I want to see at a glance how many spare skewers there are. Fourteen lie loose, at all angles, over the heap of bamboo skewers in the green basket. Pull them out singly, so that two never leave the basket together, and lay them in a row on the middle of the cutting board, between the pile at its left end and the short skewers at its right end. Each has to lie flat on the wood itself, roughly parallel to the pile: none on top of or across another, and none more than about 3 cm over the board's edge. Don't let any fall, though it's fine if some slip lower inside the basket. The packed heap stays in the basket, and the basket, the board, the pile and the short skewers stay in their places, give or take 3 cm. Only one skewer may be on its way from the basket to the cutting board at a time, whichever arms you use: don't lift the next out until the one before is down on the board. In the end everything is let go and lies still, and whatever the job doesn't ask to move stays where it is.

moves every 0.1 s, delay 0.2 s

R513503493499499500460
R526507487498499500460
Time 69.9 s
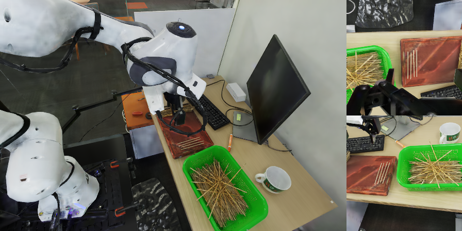C548 R508624361499599513467487594088e405525302

R539510480498498500460
R538509482498498499460
R543509481497497500460
R546510480497496499467
R551510479496496499476
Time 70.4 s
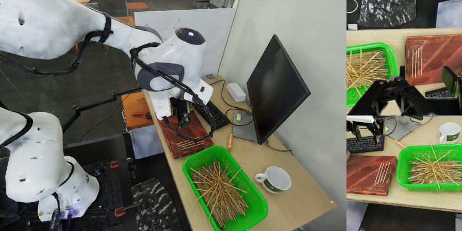C548 R514626357499599512467488594053e410524303

R543508483497496499485
R544508482497496500494
R547509481497496499500
R551509477496496499500
R543508481497497499500
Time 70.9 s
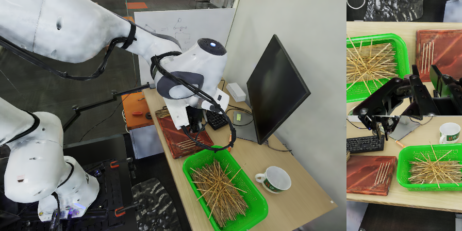C548 R526630351498600510465490593024e420524307

R544509481497497499500
R546509480497496499500
R551510478496496499500
R543507481497496499500
R545509480497496499500
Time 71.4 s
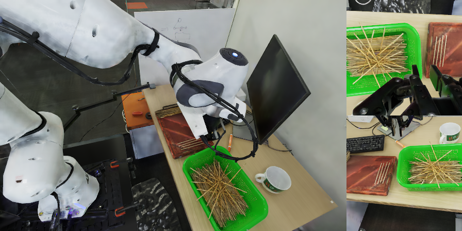C548 R539633345498600507463493592024e431525310

R546509479496496499500
R549509478496496499500
R542508481497496499500
R539507483497497500500
R535506484497497500500
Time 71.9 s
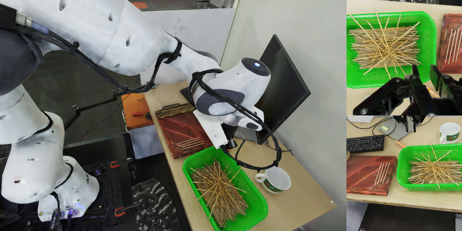C548 R552637339499600504460496592024e442528313

R532504485497497500500
R528503486497497500500
R524502487497497500500
R520501488498497501500
R517500489498497501500
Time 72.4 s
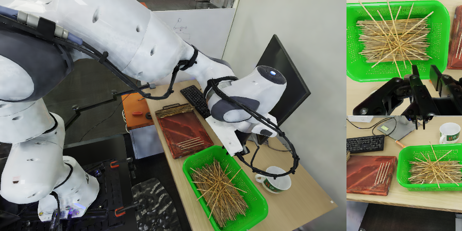C548 R562639335500600502459498591024e450531314

R516500490498497501500
R514500490498497501500
R514500490498498501500
R511499491498498501500
R509499492498498501500
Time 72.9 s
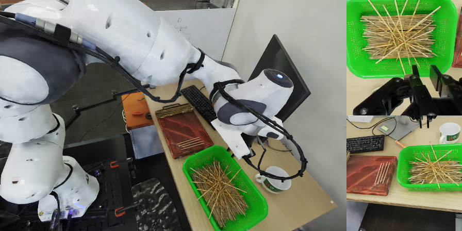C548 R566640333500600502458499591024e454533315

R507498493498498502500
R506497493498498502500
R505497493498498501500
R505497493
R504498494
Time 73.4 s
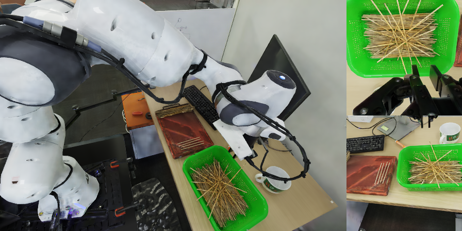C548 R567641333500600501458499591024e455534315

R503499496
R502500498
hold
hold
hold
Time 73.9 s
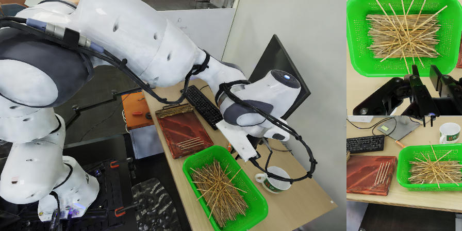C548 R569640331500600500456500590024e456534315

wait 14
R496514498500498501500
R492528494499496502500
R490538492499495503500
R491547489498494503500
R493551487498493502500
R495549487498494501500
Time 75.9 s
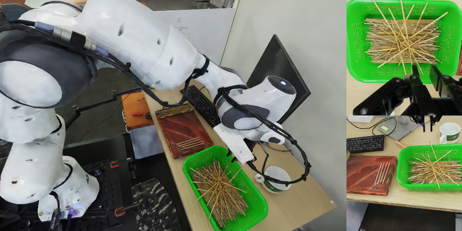C548 R566646330496600499453499588024e458535316

R495549486498494501500
R495549486499493501500
R495546487499493501500
R495548487499493501500
R495548488498494501500
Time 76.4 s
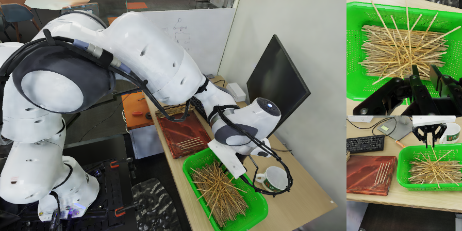C548 R562663326491600495446499584024e463539317

R495546489498494501500
R498535492499495500500
R500530493500497500500
R501525494
R501523494500498498500
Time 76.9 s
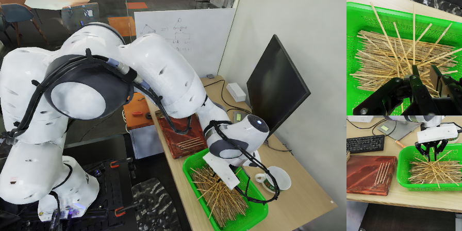C548 R559677322488599492441499581024e469543318

R501522495
R501520496
R501518496501498499500
R501516496
R501515496
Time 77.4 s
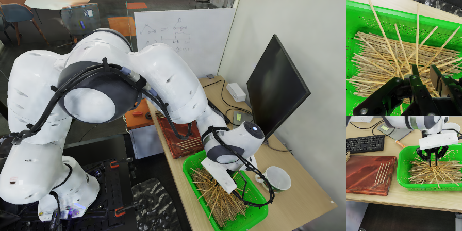C548 R558684321487599491439499579024e472546318

R502515497
R502514498
R503511499
R503509499
R503507499
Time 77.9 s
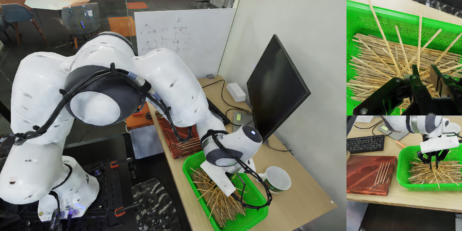C548 R557687320487599491438499579024e474547318

R503506499
R503506499
R503506499
R502505499
R500504500
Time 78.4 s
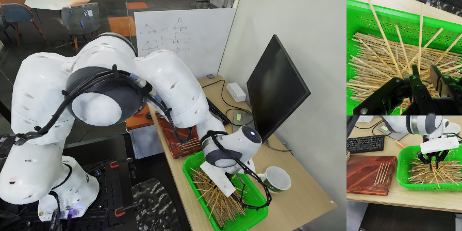C548 R557688320487599491438499578024e474548318

hold
hold
hold
hold
hold
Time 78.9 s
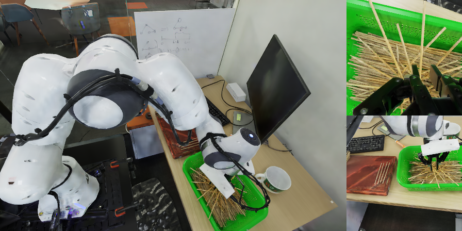C548 R558690320489599492438499578024e475548317

hold
R500504499
R499508499
R499512498
R499512498499500500500
R500512498
R500512498
R500511498
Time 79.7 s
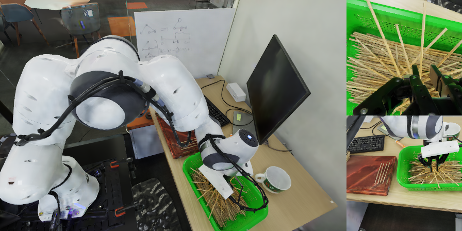C548 R557692320489599492438499578024e476549318

R500510498
R501509498
R501506498
R501504499
R502503499
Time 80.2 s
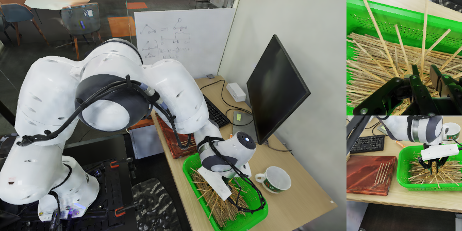C548 R557695319489599492438499578024e477551318

R502502499
R502502499
R502502499
R502502499
R502501499
R502501499
R502500499
R502500499
R502500499
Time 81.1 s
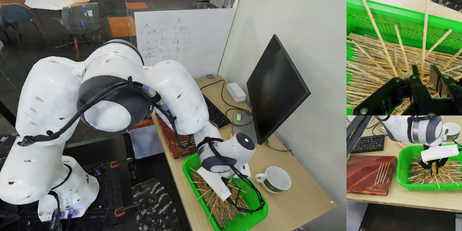C548 R557696319489599492438499578024e477551318

hold
hold
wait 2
R499499500500500501476
R499499500500500501476
R499499500500500501479
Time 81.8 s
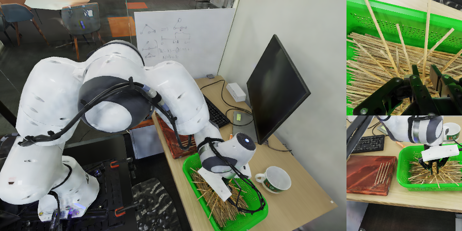C548 R557696319489599491438500578023e478551318

R499499500500500501488
hold
hold
hold
hold
hold
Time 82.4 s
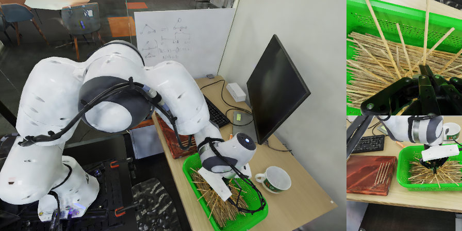C548 R558696319489599491438500578003e478551318

hold
hold
R498494499
R497488498
R497466504500502499497
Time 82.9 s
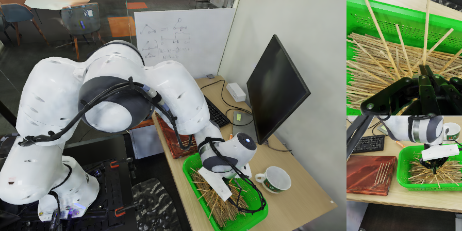C548 R557696319488599491438499578003e477551318

R498444511501504498497
R498428525502508496497
R497421537502510495497
R494422546503512495497
R492427550504513495497
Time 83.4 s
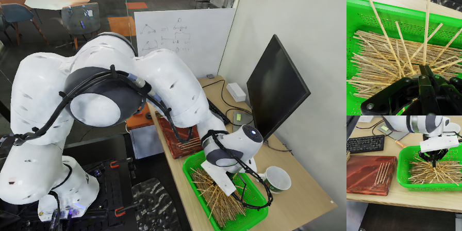C548 R559684322489599492441500581003e472546318

R491431550504513495497
R491433549505513495497
R492434549505513495497
R494433550505514495497
R494452537505510497497
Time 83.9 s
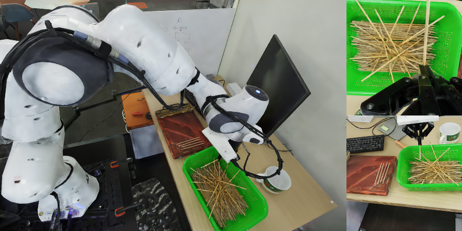C548 R561657339496600495453502588003e460537319

R493472523504507499497
R493490511503504500497
R494499505503503501497
R494501505503502501497
R494501505503502501497
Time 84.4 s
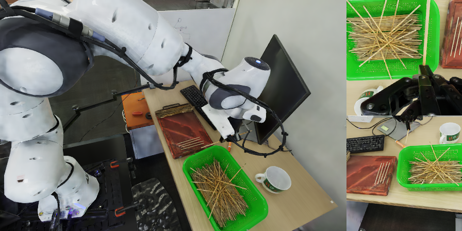C548 R560643349500600497461502592003e453533319

R495501504
R496500503
R496500501
R497499501
R498499500
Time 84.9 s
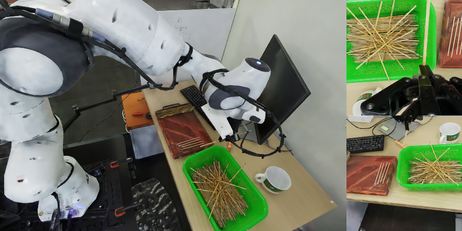C548 R559643350499600500462500593003e453533319

R499498500
R499498500
R499498500
hold
hold
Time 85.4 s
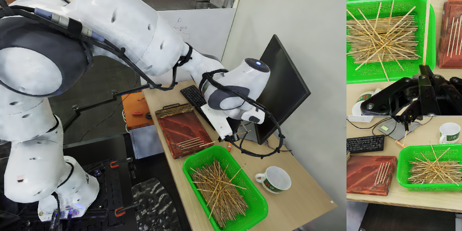C548 R559643350498600500463500593003e452533319

hold
hold
R502501501
R502501501
R502501500
R502501500
R502501500
R502501500
R502501500
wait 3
R495511509
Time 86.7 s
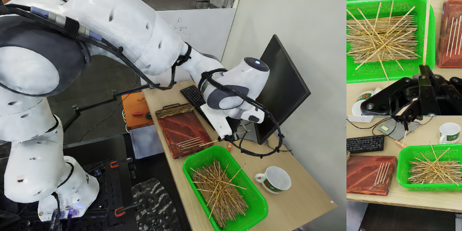C548 R559643350499600500462500593003e452532319

R489521519
R484529527
R481534532
R481535534
R482534533
R482533532
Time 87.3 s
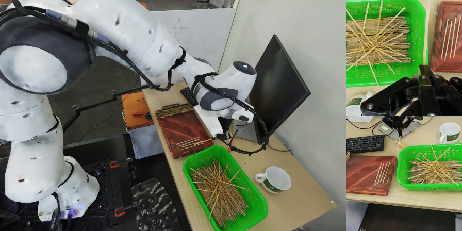C548 R554650357499600501461499592003e452533321

R483533531
R483533530
R483534530
R483534530
R484534530
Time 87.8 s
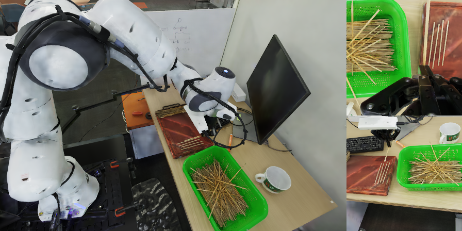C548 R546663369499600501462498592003e455535325

R484536530
R485537529
R485537528
R487539527
R488540525
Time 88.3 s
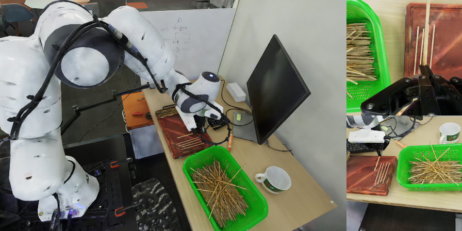C548 R539674380498600502462498592003e458538330

R489541524
R491544522
R493546520
R496545518
R500535514
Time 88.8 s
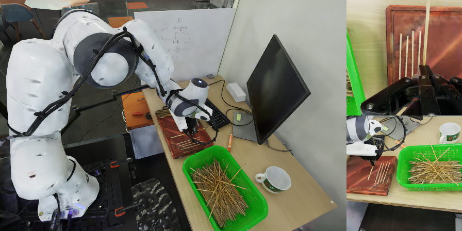C548 R532688389498600502462498593003e462544338

R504531511
R506527509
R507524507
R507522506
R507520506
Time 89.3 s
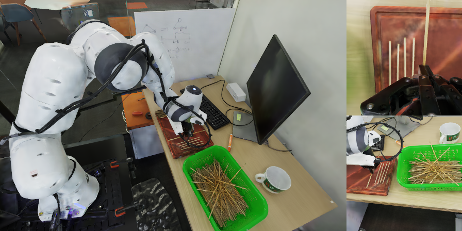C548 R529701393498600502463498593003e467551344

R506517506
R506516506
R506515505
R506514505
R505514505
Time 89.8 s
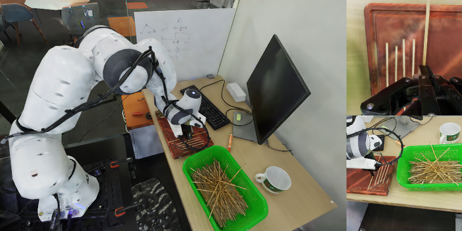C548 R529706394498600502463498593003e469555346

R505511505
R506508504
R506506504
R506504503
R506504503
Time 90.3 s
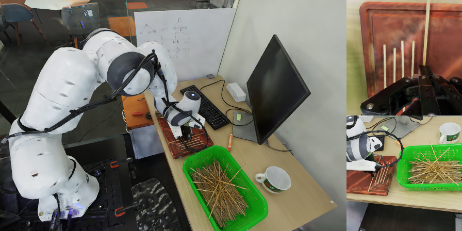C548 R529709394498600502463498593003e470557347

R506504503
R505504502
R503503501
R502502499
hold
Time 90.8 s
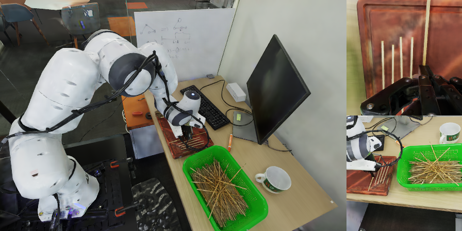C548 R530710395499600501462499593003e471558347

R500499498
R499499498
R499498499
R498499499
R498499499
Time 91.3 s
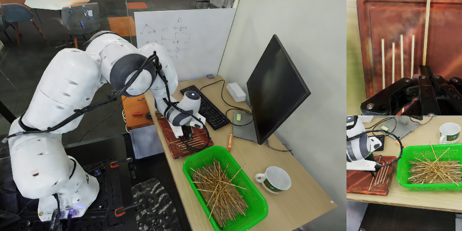C548 R531711395499600500462500593003e471559348

R498499499
R498498499
R499498500
R499498500
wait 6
R500498500500500500514
R500499500500500500506
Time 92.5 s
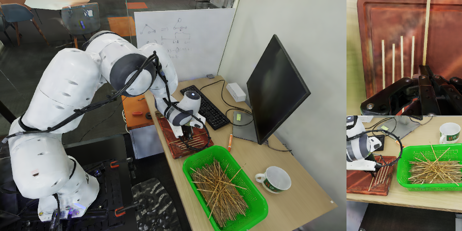C548 R530711395499600500462500593003e471559348

R499499499500500500505
hold
hold
hold
hold
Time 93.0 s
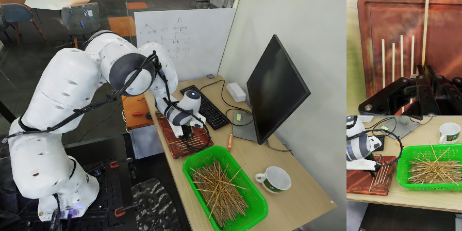C548 R530710395499600500462500593009e470558348

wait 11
R502478499500502498500
R503455497500504497500
R511440484500510494515
R516433470499516491515
R518444460499517491513
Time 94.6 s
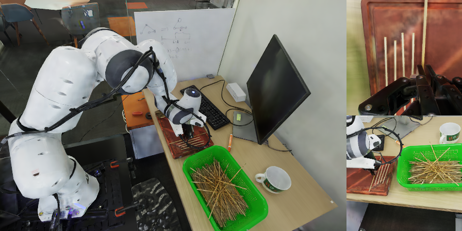C548 R531707395500600500464500593009e469557347

R517459457498516492500
R516471459499515493500
R511484472499510495500
R514490474500510494500
R518492473500510493500
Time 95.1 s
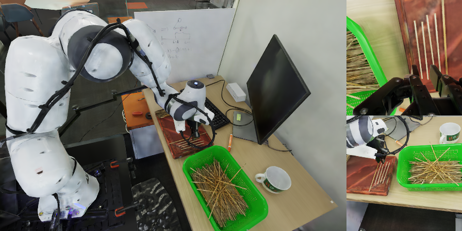C548 R540686381511599497485504599024e459543340

R523492468500512491500
R519494475500509493500
R521495474500509493500
R523496473501510492500
R527496468501511491500
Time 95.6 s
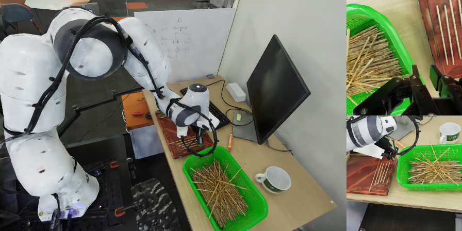C548 R547683369517598494499506600024e458541338

R521498475500508492500
R522499474500509492500
R524501473500510492500
R528502468500511491500
R524504475500508492500
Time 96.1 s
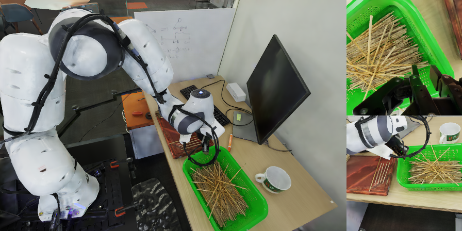C548 R554681357524597491514506599024e458541337

R526505473499508492500
R528506472499510492500
R532505468498511491500
R528505476498508492500
R531506474498508491500
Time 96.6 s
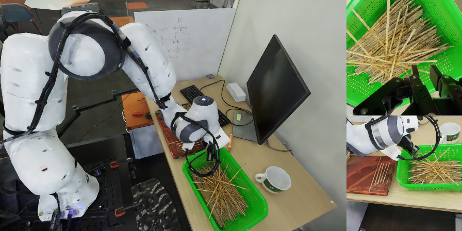C548 R561680345530595487528504596024e459542337

R535506473498509491500
R538506470498510490500
R535506475498508492500
R533510479498506493500
R530513484499504494500
